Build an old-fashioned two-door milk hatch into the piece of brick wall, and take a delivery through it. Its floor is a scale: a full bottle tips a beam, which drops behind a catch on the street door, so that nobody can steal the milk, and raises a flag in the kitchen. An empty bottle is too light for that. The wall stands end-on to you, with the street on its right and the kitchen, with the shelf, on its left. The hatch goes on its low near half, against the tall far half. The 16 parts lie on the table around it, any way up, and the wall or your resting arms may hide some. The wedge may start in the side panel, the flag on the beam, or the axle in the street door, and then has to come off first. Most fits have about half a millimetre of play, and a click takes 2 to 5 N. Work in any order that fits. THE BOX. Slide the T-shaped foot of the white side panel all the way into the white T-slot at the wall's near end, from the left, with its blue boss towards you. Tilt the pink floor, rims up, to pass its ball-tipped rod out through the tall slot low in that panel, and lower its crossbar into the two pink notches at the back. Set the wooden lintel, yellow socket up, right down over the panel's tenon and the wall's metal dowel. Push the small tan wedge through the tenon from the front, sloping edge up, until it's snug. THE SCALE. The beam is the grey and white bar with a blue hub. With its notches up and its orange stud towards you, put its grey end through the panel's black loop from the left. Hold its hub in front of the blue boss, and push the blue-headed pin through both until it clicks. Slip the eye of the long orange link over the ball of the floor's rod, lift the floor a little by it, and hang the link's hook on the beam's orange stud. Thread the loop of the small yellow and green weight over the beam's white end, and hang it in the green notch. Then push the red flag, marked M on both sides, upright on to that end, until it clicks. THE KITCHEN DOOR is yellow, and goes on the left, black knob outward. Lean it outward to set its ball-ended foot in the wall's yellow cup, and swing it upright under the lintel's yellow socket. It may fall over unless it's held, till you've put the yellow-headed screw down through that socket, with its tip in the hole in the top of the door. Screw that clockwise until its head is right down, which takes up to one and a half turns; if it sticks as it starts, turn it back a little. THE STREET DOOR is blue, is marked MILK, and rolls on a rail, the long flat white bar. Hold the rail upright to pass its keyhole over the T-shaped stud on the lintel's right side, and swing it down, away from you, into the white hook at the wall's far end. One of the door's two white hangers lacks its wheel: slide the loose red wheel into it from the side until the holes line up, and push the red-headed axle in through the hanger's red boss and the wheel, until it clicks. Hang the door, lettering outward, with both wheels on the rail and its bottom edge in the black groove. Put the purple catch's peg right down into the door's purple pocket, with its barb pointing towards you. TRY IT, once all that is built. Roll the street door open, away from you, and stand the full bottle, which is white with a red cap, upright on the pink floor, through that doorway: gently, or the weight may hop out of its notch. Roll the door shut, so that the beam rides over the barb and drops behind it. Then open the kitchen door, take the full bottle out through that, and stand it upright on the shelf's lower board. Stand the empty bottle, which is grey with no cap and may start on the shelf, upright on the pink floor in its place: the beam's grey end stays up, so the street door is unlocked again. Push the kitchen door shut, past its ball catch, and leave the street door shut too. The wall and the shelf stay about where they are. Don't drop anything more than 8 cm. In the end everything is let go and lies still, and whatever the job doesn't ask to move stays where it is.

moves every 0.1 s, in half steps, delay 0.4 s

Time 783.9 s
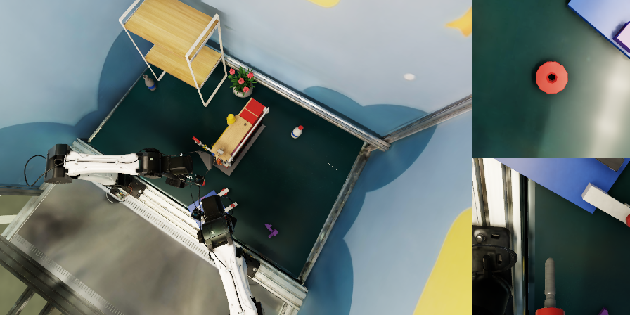C578 R489713226503600494546504589014 L451731276530595489469499405047

R497510488500444488490
R497510488500444488490
R498512489497446488490
R498512489497446488490
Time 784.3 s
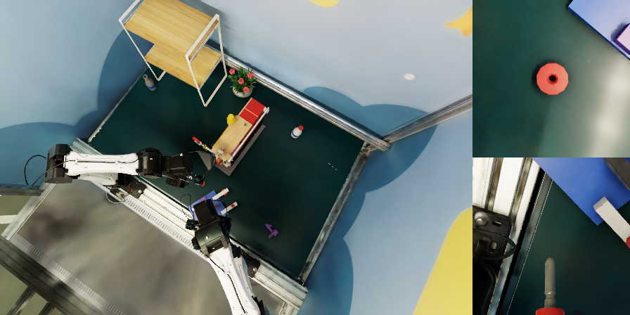C578 R488713224507600496519502598014 L451730276531594489469499405047

R496512490499444487490
R496512490499444487490
R497512492499444487490
R497512495499446487490
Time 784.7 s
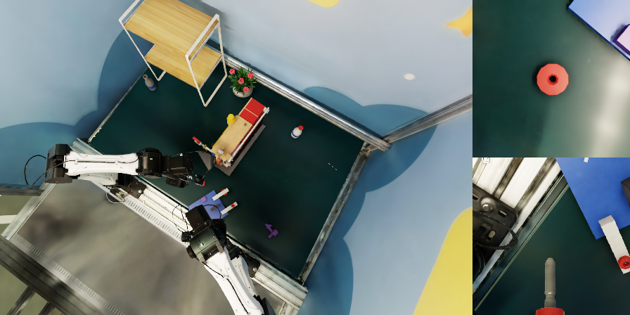C578 R486713223509600499492502600014 L451730276531594489469499405047

R495514496499444484490
R493516497499444484490
R489520502501444483490
R486522509501444483490
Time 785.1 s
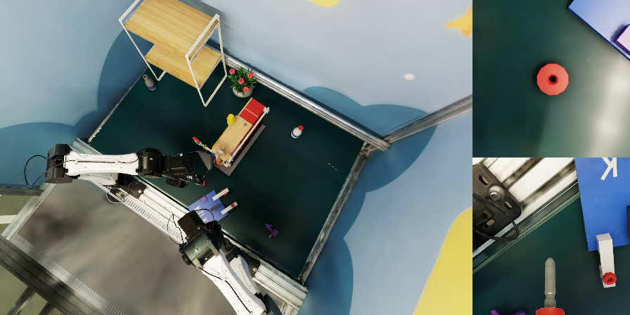C578 R484713221512599502464502593014 L451730276531594489469499405047

R477532524504444483490
R469538536506446484490
R467552552505460482490
R469556555505474482490
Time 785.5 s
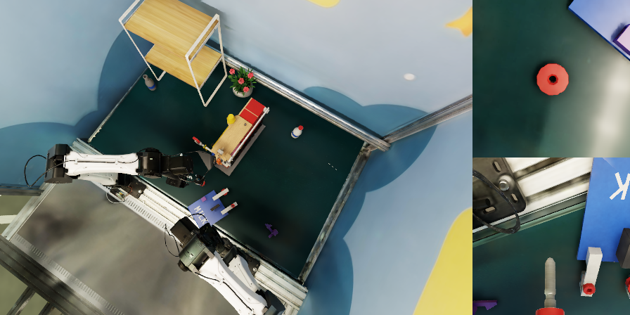C578 R483713220514599506443504582014 L451730276531594489469499405047

R474558557505486482490
R479550549505490485490
R485540540504494488490
R492536531504496488490
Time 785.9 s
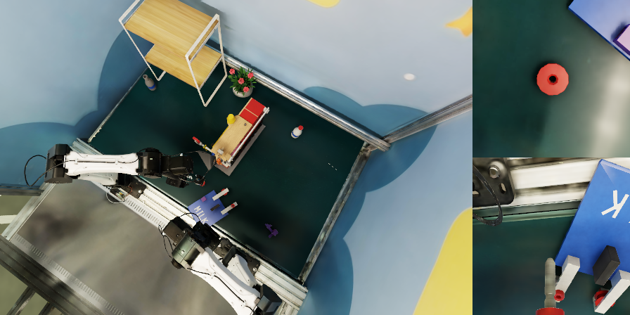C578 R479716223519598510424508565014 L451730276531594489469499405047

R496532527502496489490
R500532522501498487490
R501530521500498488490
R502530518500498488490
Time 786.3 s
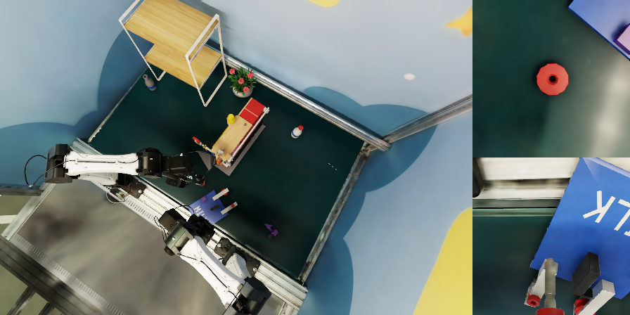C578 R475723230525596511421514560014 L451731276531594489469499405047

R502528518500498488490
R502528518500498488490
R502522515501498490490
R503516512502500492490
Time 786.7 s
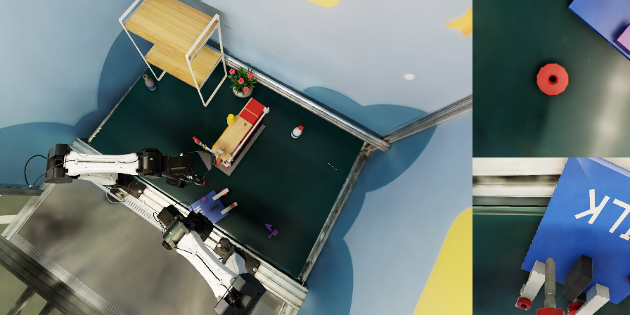C578 R474726233528595510421517559014 L451731276531594489469499405047

R504512510503498493490
R504512507503498493490
R504512507503500493490
R504512507502500492490
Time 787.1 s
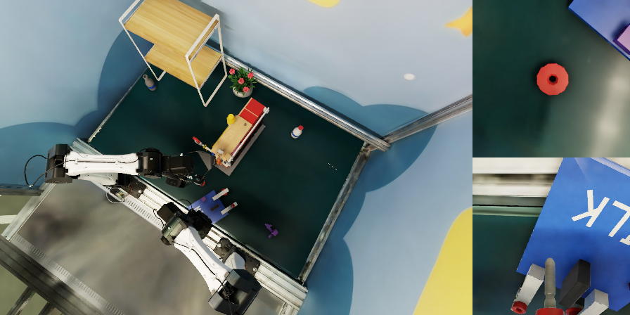C578 R473728234530595509422519559014 L451731276531594489469499405047

R505510504501500494490
R504508502
R504504500
R503502498
hold
